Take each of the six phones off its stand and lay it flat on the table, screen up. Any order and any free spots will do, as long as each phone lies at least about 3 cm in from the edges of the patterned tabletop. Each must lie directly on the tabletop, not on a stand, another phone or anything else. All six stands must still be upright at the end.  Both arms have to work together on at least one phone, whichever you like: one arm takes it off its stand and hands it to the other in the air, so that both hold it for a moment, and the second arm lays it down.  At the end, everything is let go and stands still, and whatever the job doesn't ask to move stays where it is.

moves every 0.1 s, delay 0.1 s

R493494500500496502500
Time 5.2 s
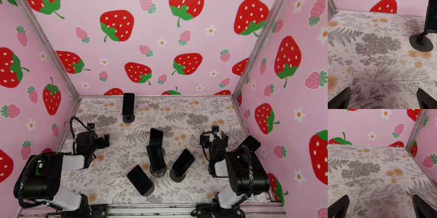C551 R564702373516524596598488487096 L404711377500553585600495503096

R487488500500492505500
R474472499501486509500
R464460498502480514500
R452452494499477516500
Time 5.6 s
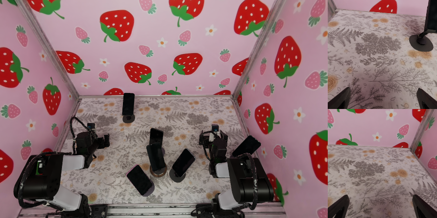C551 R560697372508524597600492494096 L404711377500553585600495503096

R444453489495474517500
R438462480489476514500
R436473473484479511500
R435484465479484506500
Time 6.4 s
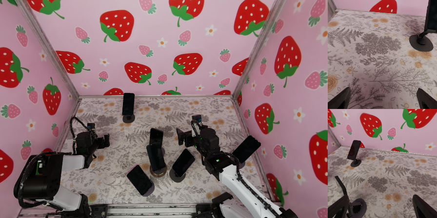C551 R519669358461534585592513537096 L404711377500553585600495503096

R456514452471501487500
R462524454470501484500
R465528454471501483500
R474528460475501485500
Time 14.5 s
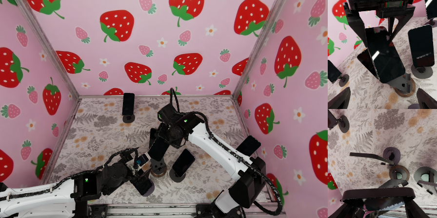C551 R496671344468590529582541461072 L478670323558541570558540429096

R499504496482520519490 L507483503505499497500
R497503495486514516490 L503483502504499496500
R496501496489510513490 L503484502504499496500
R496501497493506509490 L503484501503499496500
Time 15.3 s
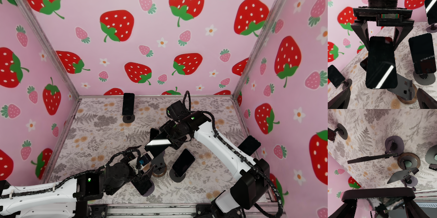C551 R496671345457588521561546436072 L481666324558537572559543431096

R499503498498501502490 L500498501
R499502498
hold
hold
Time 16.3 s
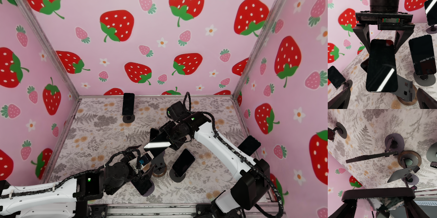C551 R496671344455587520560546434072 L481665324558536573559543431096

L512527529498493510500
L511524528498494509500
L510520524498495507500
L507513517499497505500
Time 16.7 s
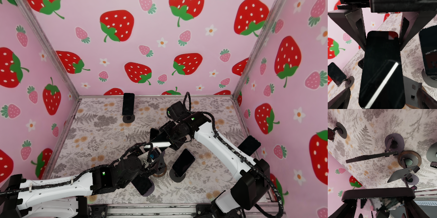C551 R496671344455587520560546434072 L485673333549543576558548435096

L506510513499497503500
L503507507
L501506504
L500504503499499501490
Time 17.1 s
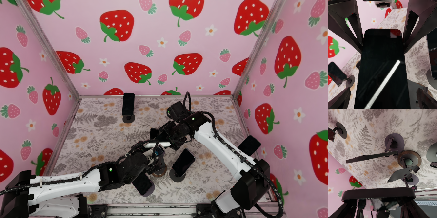C551 R496671344455587520560546434072 L486676336546545577558550436096

L499504503499499501490
L499504503499499501494
L499505502
L500505501
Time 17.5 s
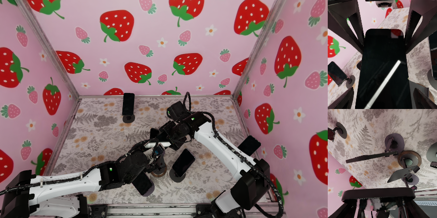C551 R496671344455587520560546434072 L486676337545545577559550436086

L500503500
L499502500500500500460
L499501500500500500460
L500501499500500500460
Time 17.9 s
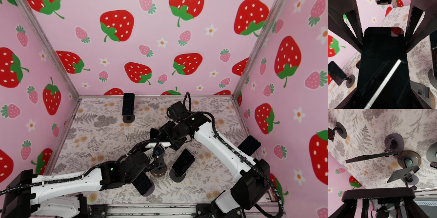C551 R496672344455587520560546434072 L486676337545546577559550436071

L500501499500501500460
L500501499500501500460
hold
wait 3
R500500500500500500525
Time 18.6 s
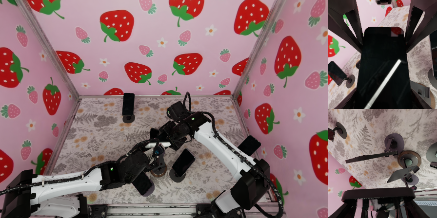C551 R496672344455587520560546434072 L486676337545546577559550436071

R500500500500500500525
R502495498500500500522
R504492496 L500496501
R509484495503499495500 L500495501
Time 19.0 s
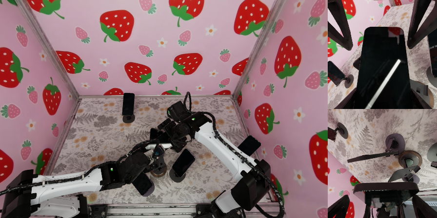C551 R496671344455587521559547434095 L486678336545547576557550435071

R513476494506499491500 L500495501
R518468495512498486500 L492492508500498496490
R524468496516498480500 L484490514499498494490
R527470496516498478500 L469485525497497488490
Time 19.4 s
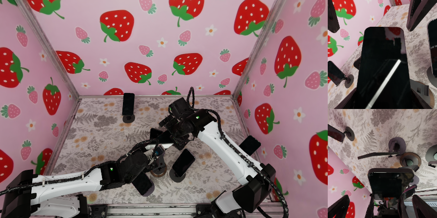C551 R498662344459586529561550438095 L485678338545547576558549435071

R531472498515499476500 L460482532495497483490
R530479499512500479500 L455484539493498479490
R526486499509500481500 L457487542492499476490
R519496498505500485500 L466500539492501479490
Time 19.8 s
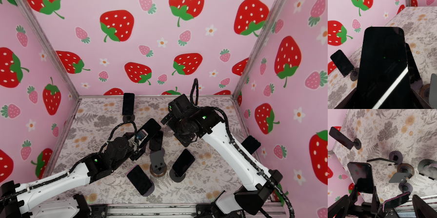C551 R504652344471586542568549446095 L468674352543545579571536440071

R513500498502499489500 L476510535491502481490
R508502499501499492500 L490526532489505486490
R505502499501498493500 L497539533487506489490
R504501499501498494500 L503553531485508494490
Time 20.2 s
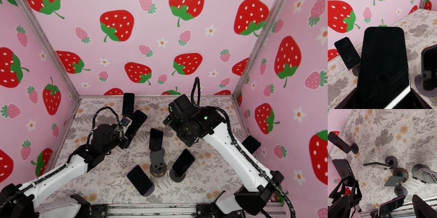C551 R507651343477587545571546447095 L454680366543548576579520443072

R503501499500498495500 L507558530485509496490
R502501500500499496500 L513557529486510498490
R501502500500499497500 L516554531488511499490
R500504501 L517546527491510499490
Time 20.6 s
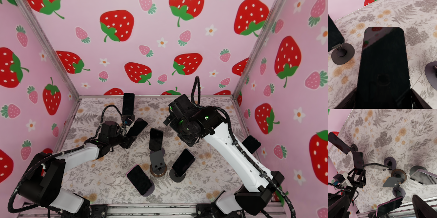C551 R508650343479587545573545448095 L452706374544566561578506437072

R499504501 L516543523493510500490
R499504501 L514533516496508499490
R499504501 L512527512498507498490
R499502501 L509518508500505497490
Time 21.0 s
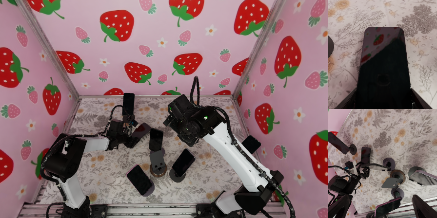C551 R508651343481587545574543449095 L455722379545574550573501432072

R499502500 L508513507502504497490
L507505507502503497490
L506502505502503497490
L505501503501503498490
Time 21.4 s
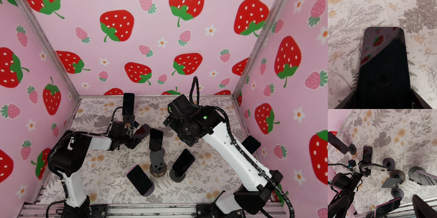C551 R508651343481587545574543448095 L456726380546573550572501431072

L505501502500503498490
L505501501500503498514
L505500502500502498513
L504494502500502498524
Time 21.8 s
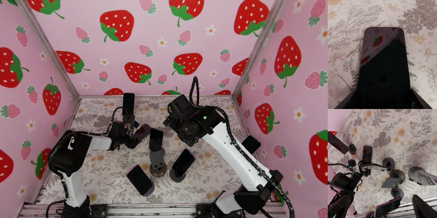C551 R508651343481587545574543448095 L456726381547572550572501430078

L502492499498501499513
L495482498497497500507
L489470498496493501500
L480452512497483500500
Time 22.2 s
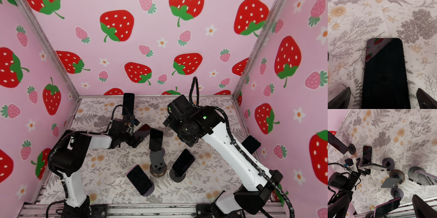C551 R508651343481587545574543448095 L458722383550570551571501430095

L473441526499473500500
L466442538501465499500
L462450541501462498500
L461461545501462497500
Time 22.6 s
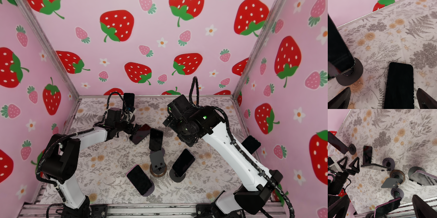C551 R508651343481587545574543448095 L453701395540564566584503446095

L462467551502464497500
L467480549500468497500
L472497544497473498500
L477512529494479499500
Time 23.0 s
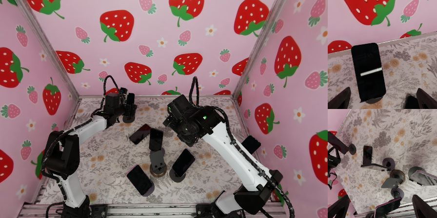C551 R508651343481587545574543448095 L446684415523554581596500473095

L482517520494484500500
L486517508494489501500
L489514501494492501500
L490512497494494502500
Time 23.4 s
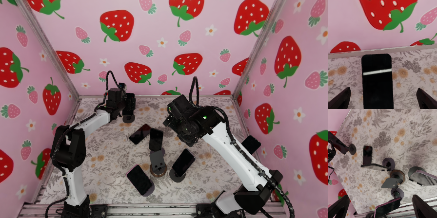C551 R508651343481587545574543448095 L443685423514554583599498484095

L491511496495494502500
L492512496495495502500
L492513496495495502500
L494512496495496501500
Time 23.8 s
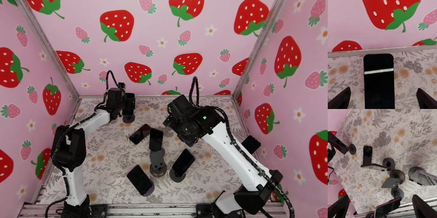C551 R508651343481587545574543448095 L442685423512555583599498487095

L496509497497497501500
L498505498
hold
hold
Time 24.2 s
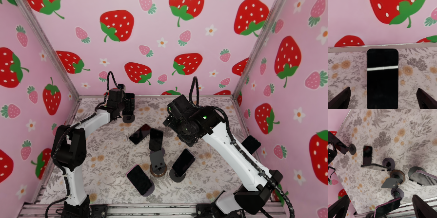C551 R508651343481587545574543448095 L440687423509558581599499490095

hold
hold
R494505498503500497500
R487511497505499494500
R477520495511498488500
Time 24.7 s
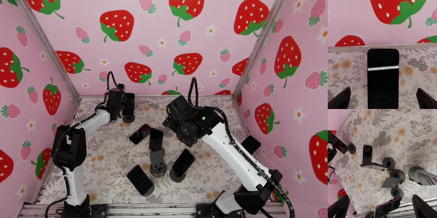C551 R507653342481587545576542450095 L440687423508558581600499490095

R472523497517499484500
R464531500523499480500
R460536505528500477500
R464537512530501476500
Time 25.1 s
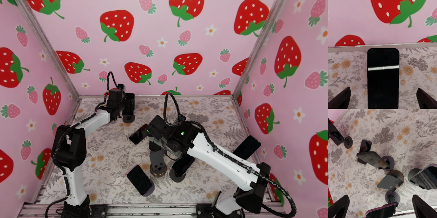C551 R495663336490584553586534462095 L440688422508558581600499490095

R469532517532501476500
R478522523532501477500 L500498501
R484514525531500477500 L500498501
R491509525528500479500
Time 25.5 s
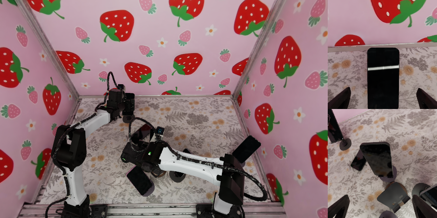C551 R483678337507569572595518474095 L440688422508558581600499490095

R495506524525499480500
R500503522519499484500
R502501521515500487500
R503497516511500491500
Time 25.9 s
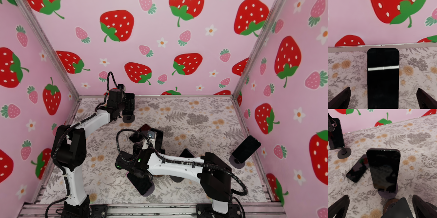C551 R481683343514553584597508478095 L440688423508558581600499490095

R504496512508501493500
R505497508505501494500
R505498507504501494500
R506499506504501494500
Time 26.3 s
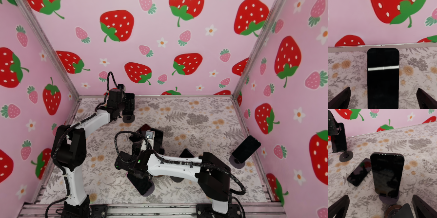C551 R480683344514548586598507480095 L440688423508558581600499490095

R506499506503502494500
R506500505503502495500
R505500504502501496500
R503498502
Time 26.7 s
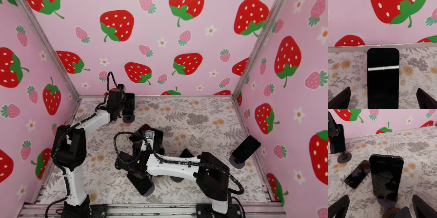C551 R480683345516545588598504480095 L440688423508558581600499490095

R502498501
hold
hold
hold
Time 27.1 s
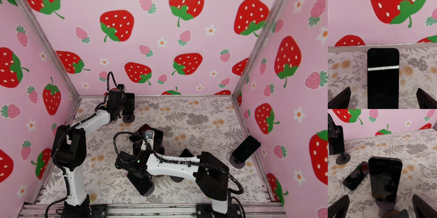C551 R481683346517544588598502480095 L440688423508558581600499490095

R503505508500503499500
R504510516500506498500
R507515526501510497500
R507517532501511498500
R506512528501510500500
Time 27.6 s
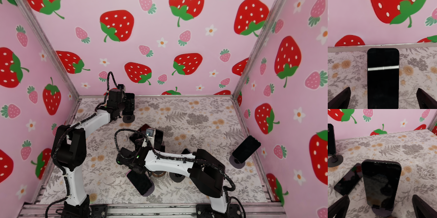C551 R484687351525543586596497473095 L440688423508558581600499490095

R505507523502508501500
R501503516502505502500
R500502512502504502500
R498501508501503503500
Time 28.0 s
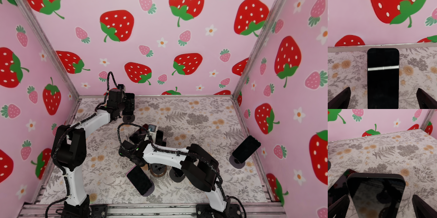C551 R487690359534543584594495465095 L440688423508558581600499490095

R496499505501502503500
R495498503501501503490
R495499502501500503490
R496500502501500503494
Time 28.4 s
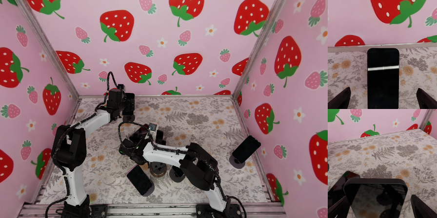C551 R487691360535542584593496464089 L440688423508558581600499490095

R496500501
R497500501
R497500501
R497500501500500502460
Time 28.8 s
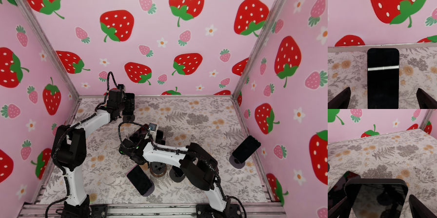C551 R487691360534542584593496464086 L440688423508558581600499490095

R498500501500500501460
R499500500500500501460
R499500500500500501460
R499500500500500501460
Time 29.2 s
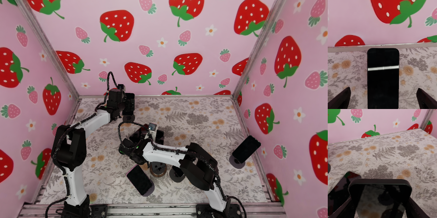C551 R486690360534542584593497464072 L440688423508558581600499490095

R499495501
R499489501
R499483501
R501478501
R502478498
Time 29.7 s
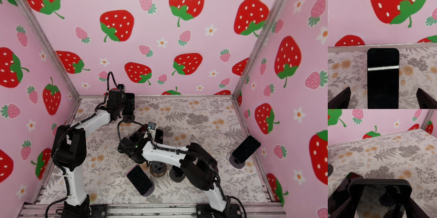C551 R485688361533542584593499464072 L440688423508558581600499490095

R503478496
R503483495
R503487495
R504490496
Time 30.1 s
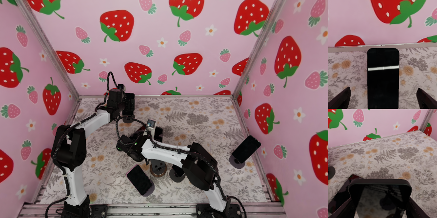C551 R485684361534543584593498463072 L440688423508558581600499490095

R503491497
R503491498
R502491498
R502491498
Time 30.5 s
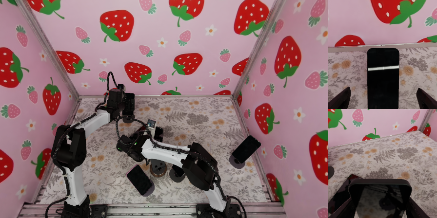C551 R485684361535543584593497463072 L440688423508558581600499490095

R501491498
R501491499
R501491500
R500493500
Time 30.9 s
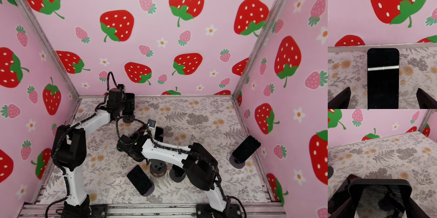C551 R486683360535543583593497463072 L440688423508558581600499490095

R500497500
hold
hold
hold
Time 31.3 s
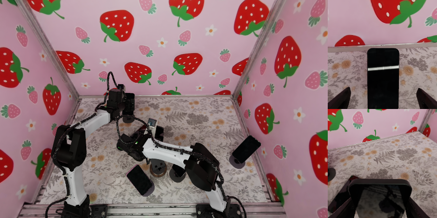C551 R486682360534543584593499463072 L440688423508558581600499490095

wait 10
R495495500499500502490 L501504509498500500500
R490488500499500505490 L502509518497500501500
R482480505498500511490 L503520527496500501500
R477477509498500516490 L501539528492499503500
R475477514496499520490 L498548521490499503500
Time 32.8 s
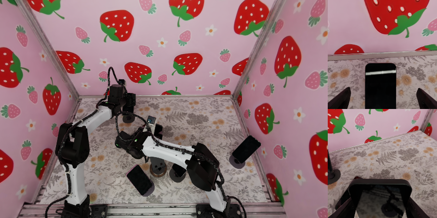C551 R483676361531545584593505463072 L442684430509554583600499490095

R474480518494498522490 L496544516491499503500
R480481524491496522490 L494534509494499502500
R484481528489494522490 L495524509496499501500
R498486526487489517490 L495520505497499501500
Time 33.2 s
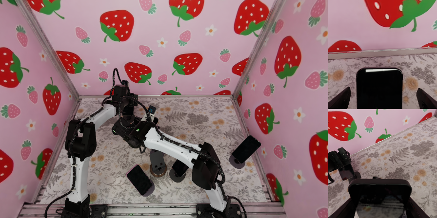C551 R478666366519554582590524463072 L442693436508559581600500491095

R508486523486486514490 L496518503497499501500
R528489517483480507490 L496518500496499501500
R543488513482476503490 L496518500496500501500
R555501508479472498490 L496518500496500501490
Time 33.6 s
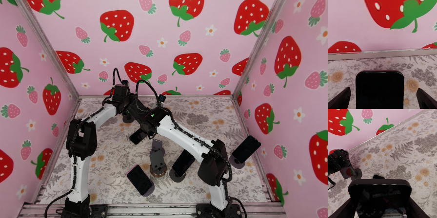C551 R487664374508568573590526466072 L442693437508558581600500491095

R557514504477470494490 L496519499496500501490
R548534498473470492490 L496518499496499501460
R538547493471470491490 L497512499497500501460
R525560490468473494490 L499506498498500500460
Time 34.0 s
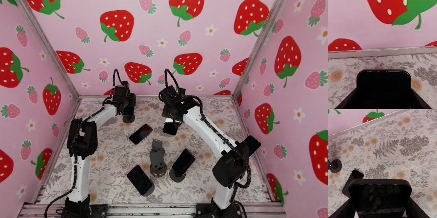C551 R511667377502583556596513477072 L441696437507560580600500491071

R517571490466477495490 L499506498498500500460
R506584491464481497490 L499501501498500501460
R501589491464485498490 L499497503
R496585491468490500490 L500491506
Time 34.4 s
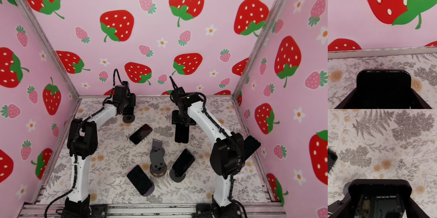C551 R521687375502597525600500492072 L441696437507560579600500491071

R493580492471493502490 L500486508
R489569494477496504490 L500480507
R488561497482498504490 L500475507
R489548497487499505490 L500476505503500499490
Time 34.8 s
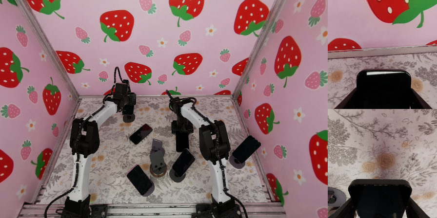C551 R521711373506600497600494498072 L441696439506564577600501491071

R490538500492499505490 L501477505505500499490
R491529501495500505490 L501480504505500499490
R493525501496500505490 L502481504505500499490
R494521498496500504490 L502480505506500498490
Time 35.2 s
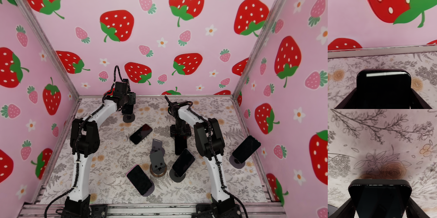C551 R520721373505600492600495499072 L441696439506565575600501491071

R495518496495500504490 L502479506506500498490
R496515493494500503490 L502480506506500498490
R496514493494500503490 L502480506506500498490
R497513492494500503514 L501481505506500499490
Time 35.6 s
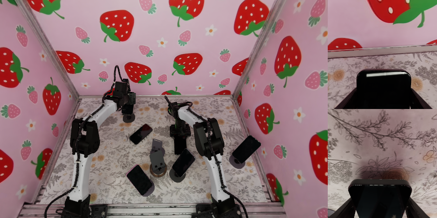C551 R520722374504600493600496499072 L441695439506565576600501491071

R497512492494500503512 L501484504505500499490
R497506494495500503524 L501486502504500499490
R498500494495500502513 L501488501
R497485496497500503507 L500490500
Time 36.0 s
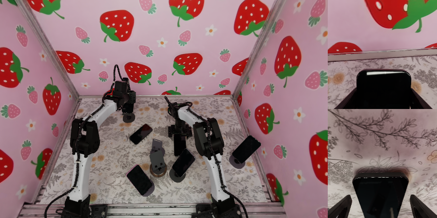C551 R519723374503600492600497499092 L441693440507563578600501491071

R495471498499499505500 L500491499
R490450498503497510500 L500492499
R486432495507495515500 L500494499
R481417490513491521500 L500498499
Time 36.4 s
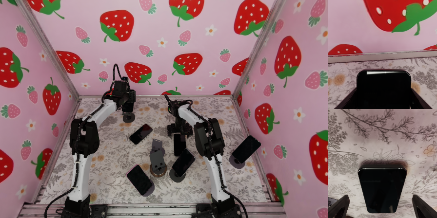C551 R518716373500600491600500501095 L441691440507561579600500491071

R477413485517489524500 L500502499
R475425474518485524500 L500505499
R471440468519482522500 L500505499
R467456458522479519500 L500505499
